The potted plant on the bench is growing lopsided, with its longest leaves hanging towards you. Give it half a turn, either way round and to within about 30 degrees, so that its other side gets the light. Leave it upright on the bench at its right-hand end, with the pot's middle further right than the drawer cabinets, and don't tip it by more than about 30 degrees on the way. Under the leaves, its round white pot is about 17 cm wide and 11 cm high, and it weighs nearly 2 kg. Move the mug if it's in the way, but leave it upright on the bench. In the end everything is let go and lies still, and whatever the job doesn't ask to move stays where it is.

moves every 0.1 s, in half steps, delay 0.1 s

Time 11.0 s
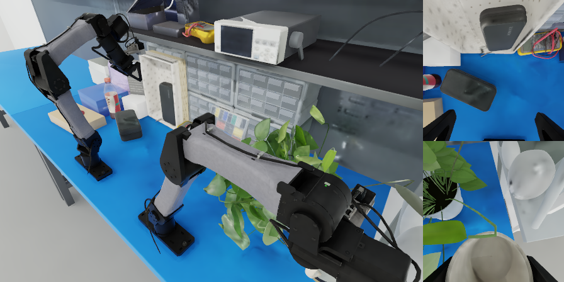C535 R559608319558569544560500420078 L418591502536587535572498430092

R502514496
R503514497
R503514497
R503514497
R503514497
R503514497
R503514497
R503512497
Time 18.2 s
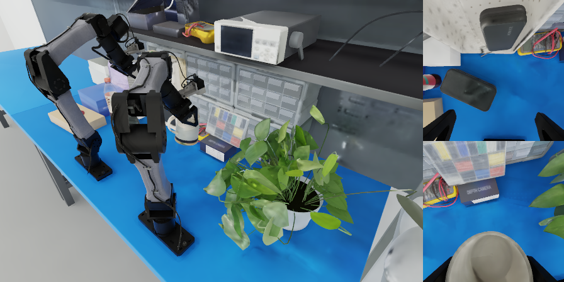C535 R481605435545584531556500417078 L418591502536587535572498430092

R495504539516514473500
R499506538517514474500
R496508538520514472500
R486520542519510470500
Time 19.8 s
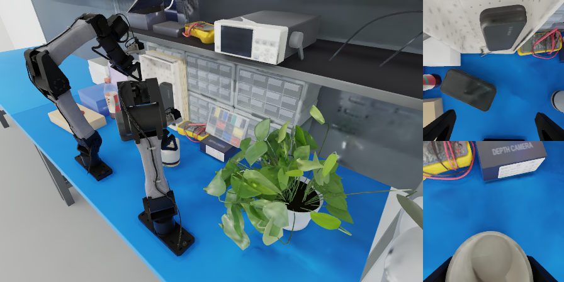C535 R460640448548582532557498418078 L418591502536587535572498430092

R524504519517506474500
R524498519517506474500
R524488519517506474500
R526488517516506476500
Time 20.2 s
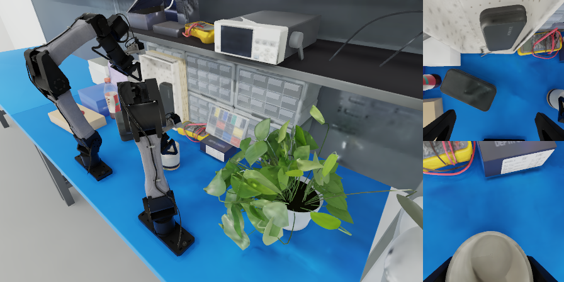C535 R459645449549581533557499418078 L418591502536587535572498430092

R526492512514504477500
R526498509511504477500
R527504506508504479500
R524506503506504479500
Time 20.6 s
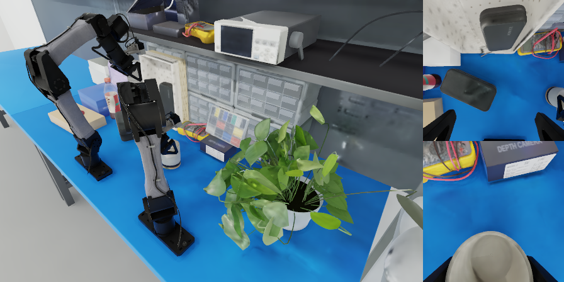C535 R460645450550578536557502418078 L418591502536587535572498430092

R523506501504504480500
R523506499503504482500
R521506497501504483500
R521506497501504483500
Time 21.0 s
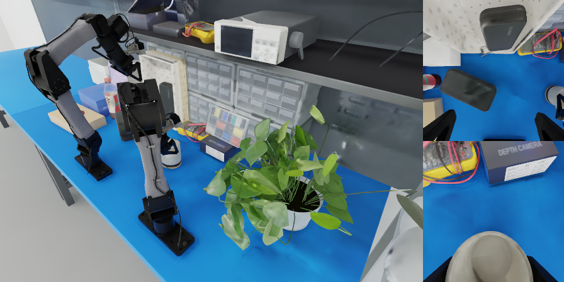C535 R460645451551577538556503418078 L418591502536587535572498430092

R521506497498504483500
R521506497498504483500
R520504496500504484500
R517504493498504486500
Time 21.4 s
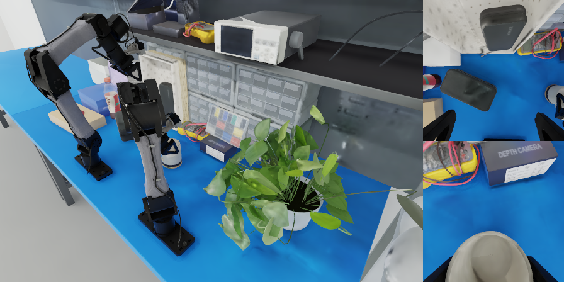C535 R460645451552576538556503417078 L418591502536587535572498430092

R515504492498502489500
R512502492498502491500
R512502492498502494500
R509502492498502494500
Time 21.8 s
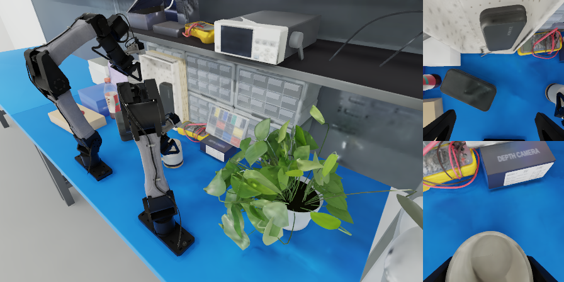C535 R461645452555574539556502417078 L418591502536587535572498430092

R509502492498502494500
R508502493
R508502493
R508502493
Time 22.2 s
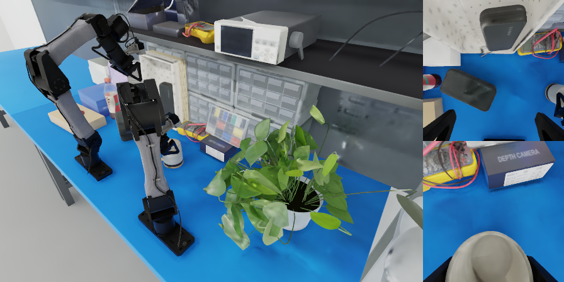C535 R461645452556573539556502417078 L418591502536587535572498430092

R508502493
R508502493
R508502493
R508502493
R508502493
R508502493
R508502493496500498515
R508502493496500498514
R506498495496500498510
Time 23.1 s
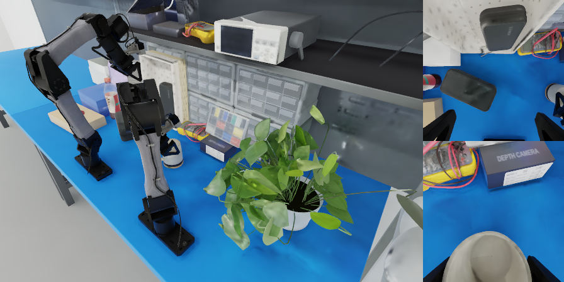C535 R461647451556573538556500417087 L418591502536587535572498430092

R503486503
R503486503
R503486503
R503486503
R503488503
R501488502
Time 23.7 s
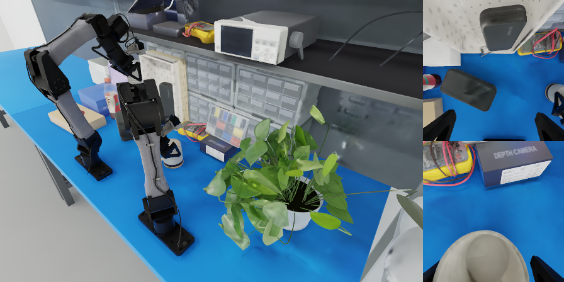C535 R462647450557573537555499417092 L418591502536587535572498430092

R498490501
R497492503
R497492503
R497492503
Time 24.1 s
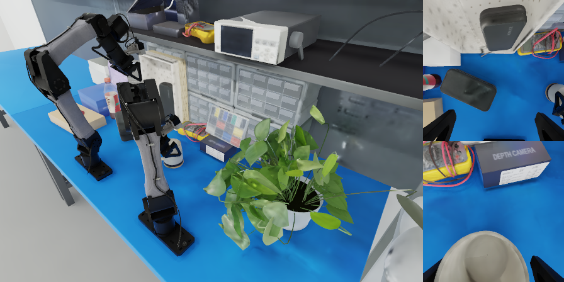C535 R462647450557574537556498417092 L418591502536587535572498430092

R498494504
R497496505
R497498505
R497498505
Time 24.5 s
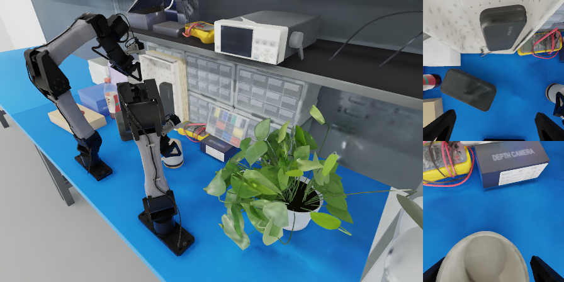C535 R462646450557574536556498417092 L418591502536587535572498430092

R497498505
R497498505
R497498505
R497498505
R490454504504504499500
R483408502506506498500
R508380491509514492500
R539380471507522486500
R571426456500528482500
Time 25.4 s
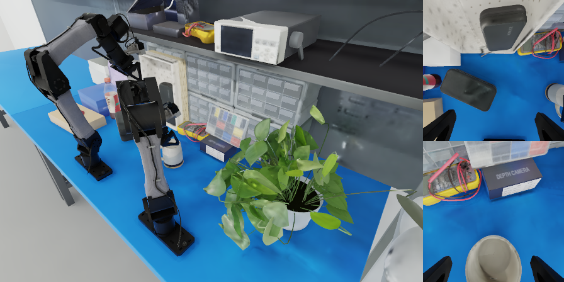C535 R462632452558571539553503415092 L418591502536587535572498430092

R587464456498530480500
R598486460498532480500
R568496472501522486500
R566506472499522487500
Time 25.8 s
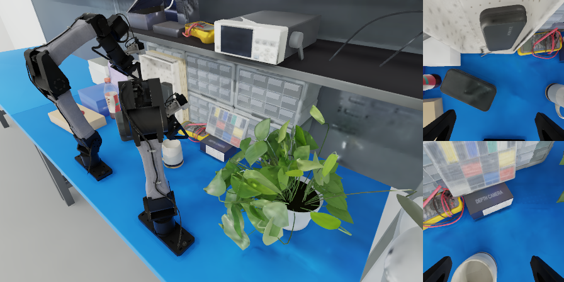C535 R474623447568566531540502408092 L418591502536587535572498430092

R568516472499522487500
R586520470499528487500
R561516481501520489500
R557520490504516489500
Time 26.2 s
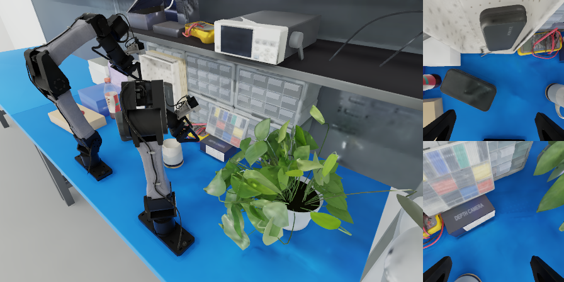C535 R486624442575563520527499404092 L418591502536587535572498430092

R561530494505516490500
R577540488502520490500
R560530495503514492500
R552534499503512492500
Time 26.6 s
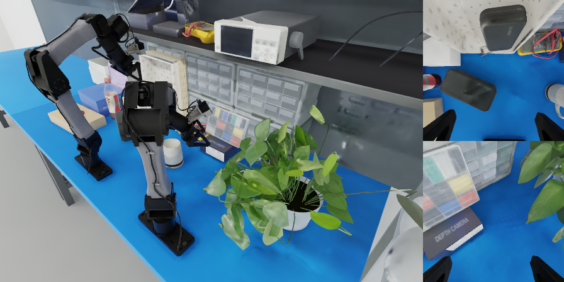C535 R497627439579560512516499401092 L418591502536587535572498430092

R557544498502512493500
R573554489502518493500
R554546495499512493500
R551548495498512494500
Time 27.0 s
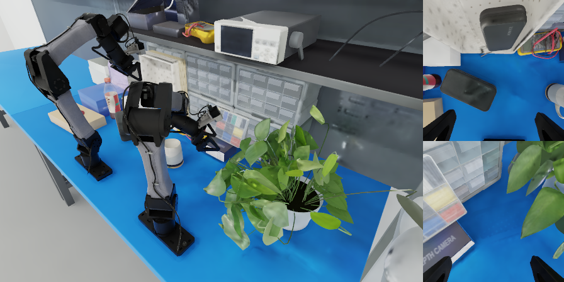C535 R506630436581558506507500400092 L418591502536587535572498430092

R556550491498514494500
R571560478498520494500
R552552481496516495500
R548548479497518497500
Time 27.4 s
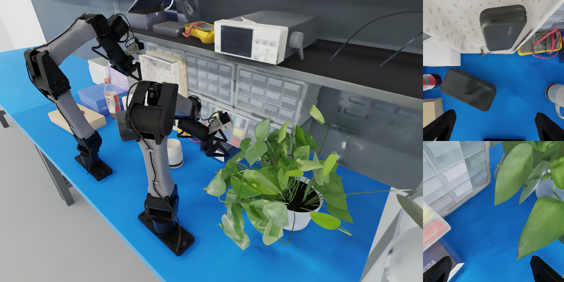C535 R516635433582557498497500400092 L418591502536587535572498430092

R553546475499522496500
R559552467497528497500
R562554456497536497500
R561550454499540496500
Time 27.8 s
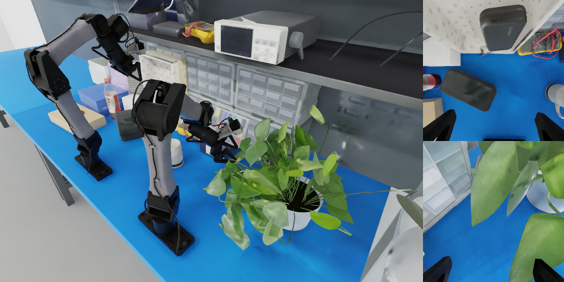C535 R524640427581557487485498401092 L418591502536587535572498430092

R544536472503532495500
R546528470505536493500
R548528463503540495500
R557534447500548497500
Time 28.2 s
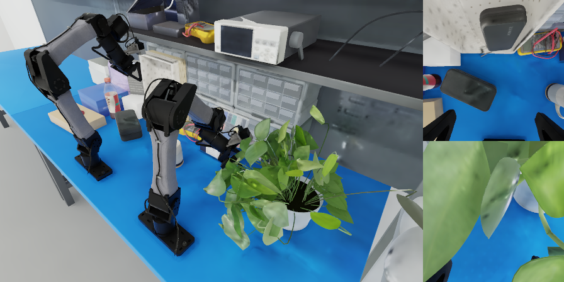C535 R532644422578556473468500405092 L418591502536587535572498430092

R558538436496552498500
R550536432494552500500
R545534434493552498500
R539534432492550499500
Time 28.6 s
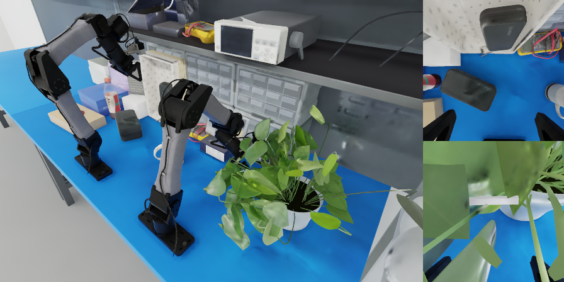C535 R543647413569556454444502417092 L418591502536587535572498430092

R531532435492544499500
R521530442490536501500
R505526461489524502500
R501524467489518502500
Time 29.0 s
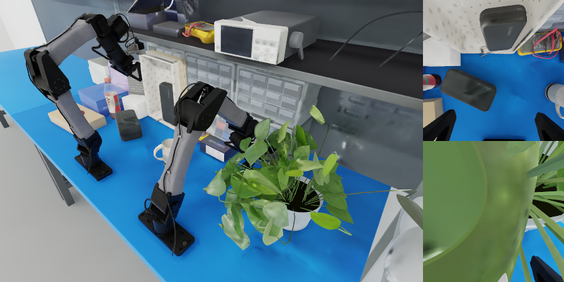C535 R550649405558555440427503432092 L418591502536587535572498430092

R501524470489516502500
R504526468490518504500
R505526466490516504500
R502526469488514505500
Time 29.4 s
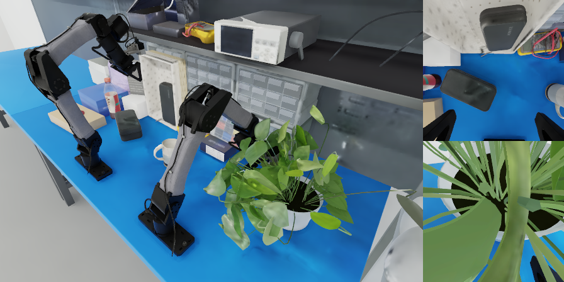C535 R551649401553554435421504438092 L418591502536587535572498430092

R500526473488512505500
R500526476488512505500
R500526476488512505500
R497524479488510505500
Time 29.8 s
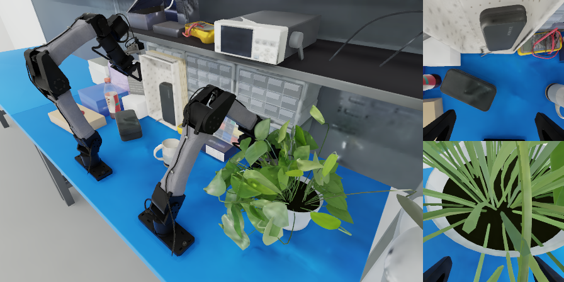C535 R553650399549554432418504443092 L418591502536587535572498430092

R494524484488506505500
R491524487490504506500
R491524489490502506500
R491524489490502506500
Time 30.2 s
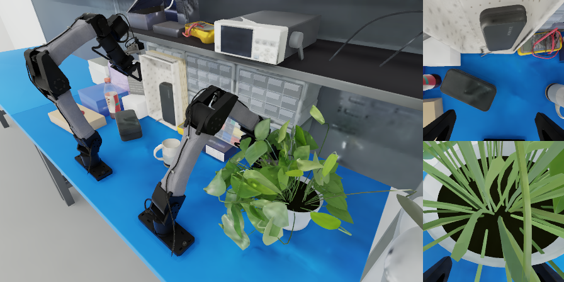C535 R554650398548554430416504446092 L418591502536587535572498430092

R491524489490502506500
R492520491491502505500
R496510495494500502500
hold
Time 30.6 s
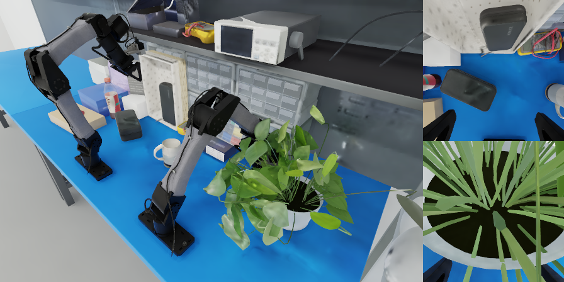C535 R553653396546552428416500446092 L418591502536587535572498430092

hold
hold
hold
hold
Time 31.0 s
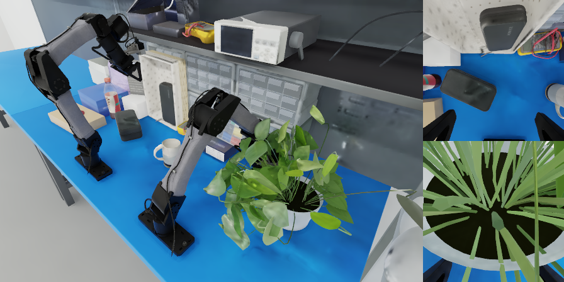C535 R553653396546551428416500446092 L418591502536587535572498430092

R503498479494500505500
R504496456488500508500
R505496451488502508500
R500498452489500509500
R501494465492498507500
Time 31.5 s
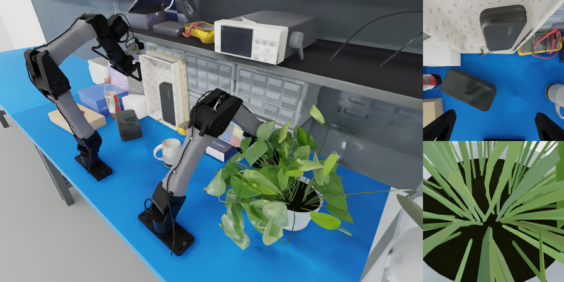C535 R553653392544549425415496447092 L418591502536587535572498430092

R501494459491500505500
R506488452490498504500
R511484445489496502500
R507480432485492498500
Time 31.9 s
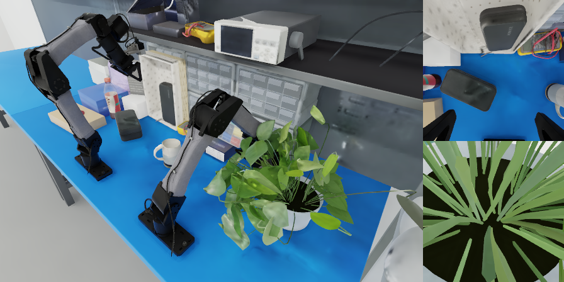C535 R553653391545549425417492444092 L418591502536587535572498430092

R505474421480490496500
R504472417479488492500
R504470414477490489500
R503468415477494486500
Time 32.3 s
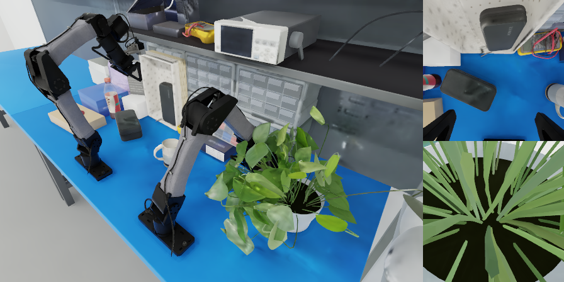C535 R552654388554547430423492436092 L418591502536587535572498430092

R501464419476496484500
R501462422476498481500
R498462422477500480500
R499460423479502479500
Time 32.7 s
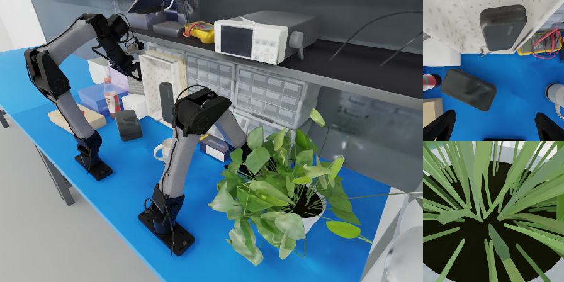C535 R552654385562543435430492429092 L418591502536587535572498430092

R498458422480504477500
R498456425483506478500
R498454425485508476500
R499454426488510474500
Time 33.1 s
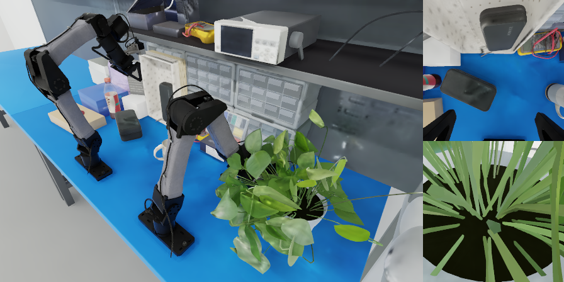C535 R551654381569538439437492423092 L418591502536587535572498430092

R498452428489510472500
R499450429493510471500
R499448429493510471500
R498450428496508471500
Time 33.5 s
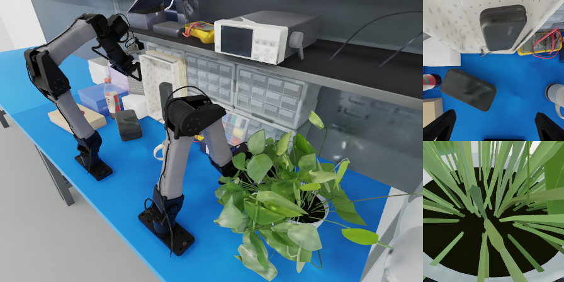C535 R550654379574534443441492419092 L418591502536587535572498430092

R498450428496508471500
R495454425498508473500
R494454423498508473500
R494456415499506474500
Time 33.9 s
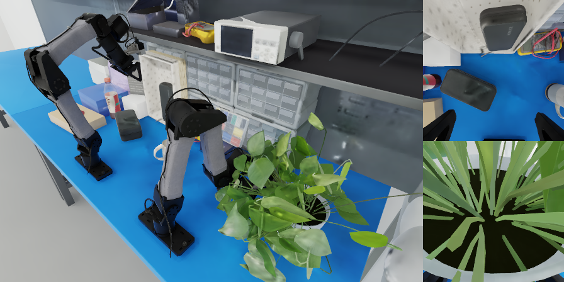C535 R550654375581532450450493414092 L418591502536587535572498430092

R494456405499504474500
R504446398500498473500
R511436397500490473500
R516430406499490472500
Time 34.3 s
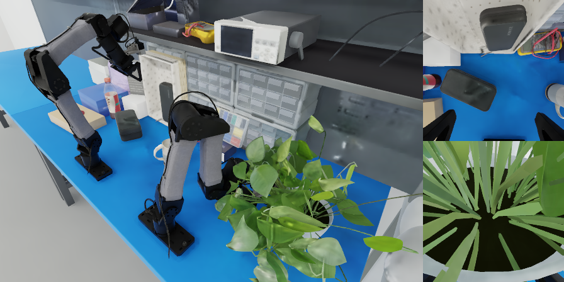C535 R550655370586532460459495409092 L418591502536587535572498430092

R521422421498490467500
R521416439495494464500
R520410447495496461500
R509428471496496469500
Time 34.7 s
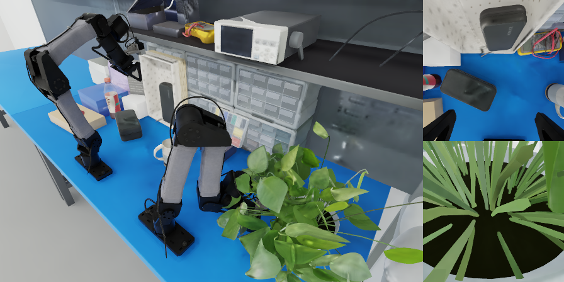C535 R551656362590536474473497404092 L418591502536587535572498430092

R501442489499494474500
R496454501500494479500
R498454504500494479500
R491454511500492479500
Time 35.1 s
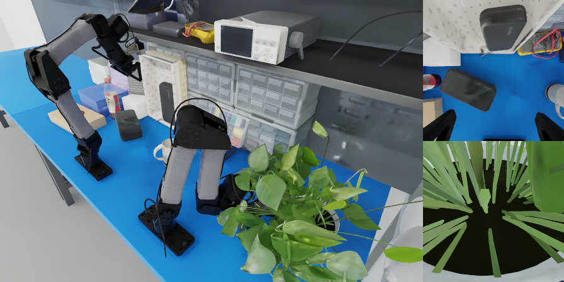C535 R550657361590537477476497403092 L418591502536587535572498430092

R486454518500490479500
R482454521503488479500
R489448523503488476500
R496442525503488473500
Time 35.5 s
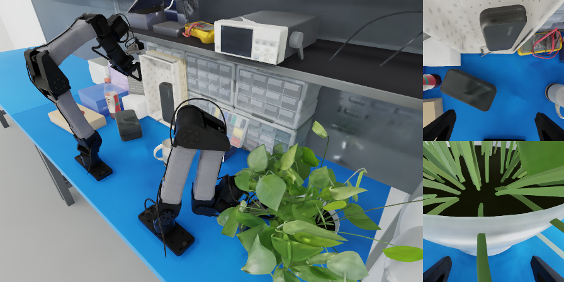C535 R546659360588540476476495403092 L418591502536587535572498430092

R500438527502488472500
R500438527505488472500
R498440525505488472500
R501438526505488472500
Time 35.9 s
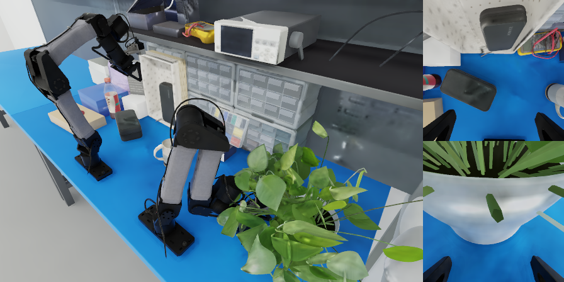C535 R543661361588542477477495403092 L418591502536587535572498430092

R508436525505488469500
R514434522505490469500
R514434519505490469500
R513440521505490472500
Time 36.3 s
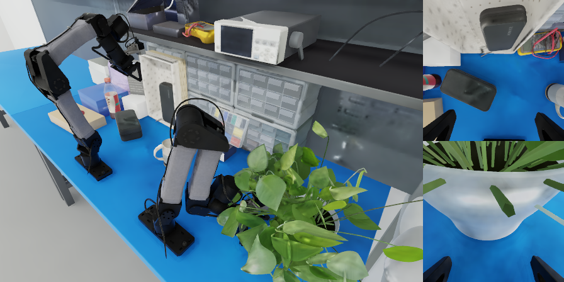C535 R542660362589541478478495403092 L418591502536587535572498430092

R513440521505490472500
R514442519504490475500
R516448515503492476500
R515458514504494480500
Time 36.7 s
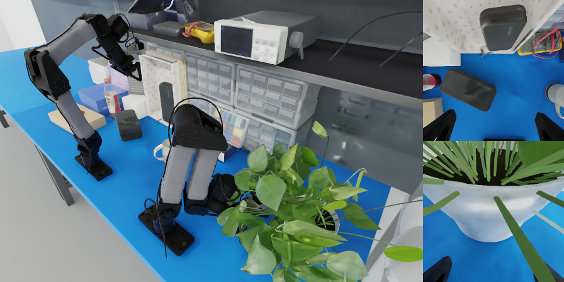C535 R542657363591537479479496402092 L418591502536587535572498430092

R509474511502494487500
R507484508502496493500
R505492503
R503496500
